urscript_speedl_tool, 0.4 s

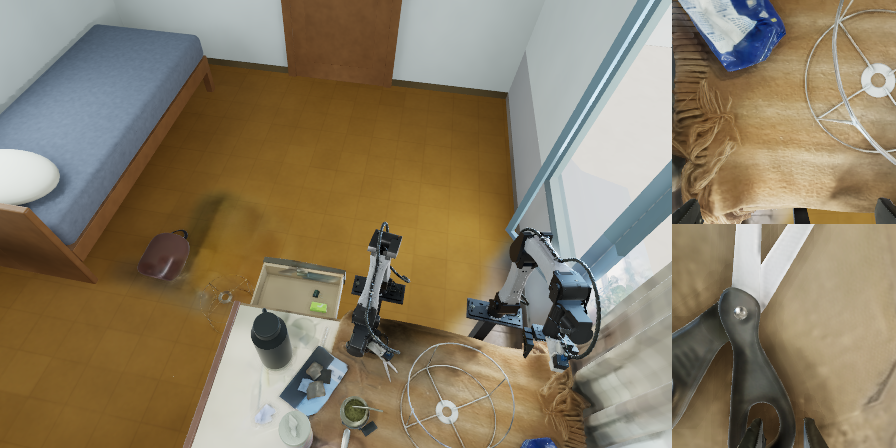R 116 1480 518, 14 99 -10, -67 2 -74, 23. L 605 1196 390, -10 88 -46, -97 1 23, 93. Camera 1500, 0 81 59, 100 0 0

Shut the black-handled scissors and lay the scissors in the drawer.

speedl(in_tool([0.000, 0.000, 0.000, 0.00, 0.00, 0.00]), a=5) # right
rq_move(194) # right
speedl(in_tool([0.000, 0.000, 0.000, 0.00, 0.00, 0.00]), a=5) # left
rq_move(0) # left
